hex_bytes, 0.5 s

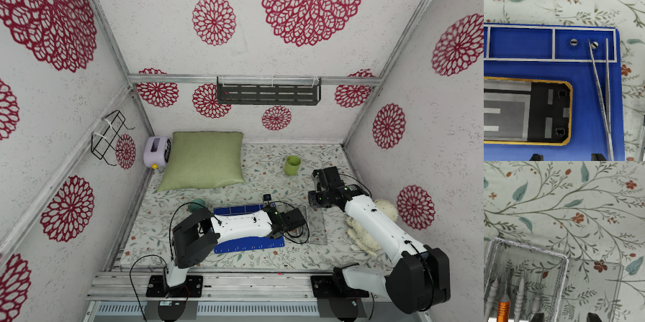R 316 729 425, -2 89 46, 100 -2 9, 27. L 119 785 350, 1 85 52, 99 -7 9, 32. Camera 868, 1 75 66, 100 -2 0

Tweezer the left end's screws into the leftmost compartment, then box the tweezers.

8929FB75B7AB7D8861B2D8DE9608F0827807754A5A
